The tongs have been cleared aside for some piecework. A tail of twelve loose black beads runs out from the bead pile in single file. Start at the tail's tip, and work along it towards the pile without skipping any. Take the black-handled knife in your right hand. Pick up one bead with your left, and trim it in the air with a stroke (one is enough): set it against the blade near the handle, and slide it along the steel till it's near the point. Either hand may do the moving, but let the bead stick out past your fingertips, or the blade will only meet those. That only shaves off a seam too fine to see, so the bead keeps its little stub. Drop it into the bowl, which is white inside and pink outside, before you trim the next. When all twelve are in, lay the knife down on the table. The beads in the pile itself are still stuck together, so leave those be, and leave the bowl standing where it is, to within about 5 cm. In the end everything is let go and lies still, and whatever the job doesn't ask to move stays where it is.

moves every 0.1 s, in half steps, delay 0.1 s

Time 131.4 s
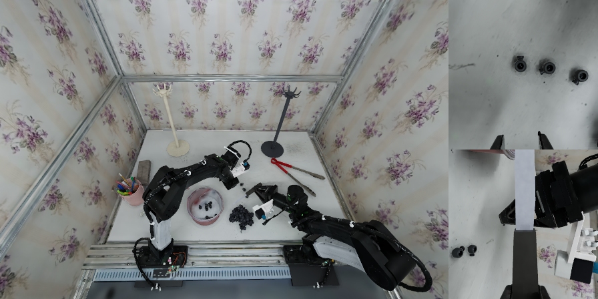C549 R537687350423524559483403517017 L517702366532593518549500413027

L560544535506518490500
L539546517504514491500
L523540504502510492500
L515536498501508493500
L510538492500508496500
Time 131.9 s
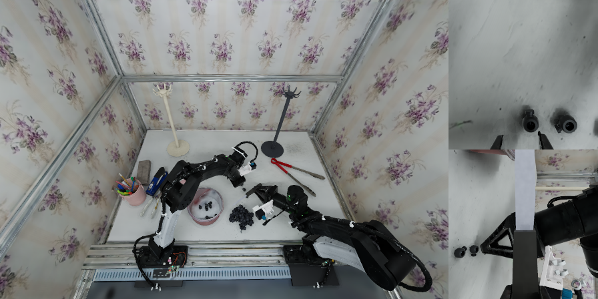C549 R537687350423524559482403517017 L525711373535592519545501410027

L508538489498508496500
L505530488498508496500
L505522488498508496500
L505516488498508496500
L505514488498508496500
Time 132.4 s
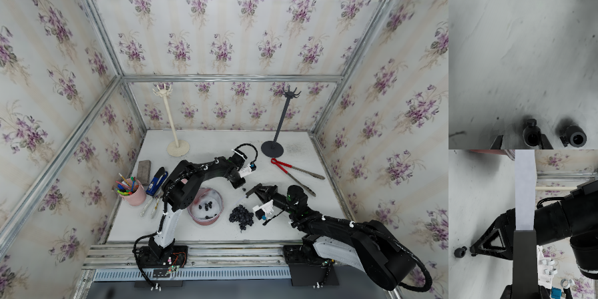C549 R537687350423524559482403517017 L526714373536591519544501410027

L504514486498508496500
L502514487496506497500
L502508492
L504502498
hold
